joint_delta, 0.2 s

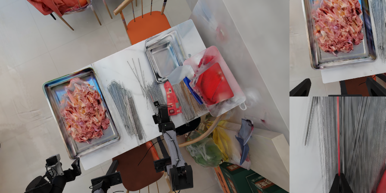R joints -6 102 59 -30 -4 -11, 364 -253 32, 29 5 -95, 8 -100 -3, 2. L joints 12 77 99 -85 7 11, 275 271 314, 44 -1 -90, -1 -100 1, 92. Camera 454 -176 1031, 5 -2 -100, -27 -96 0

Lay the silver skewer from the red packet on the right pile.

R504506490511516499498
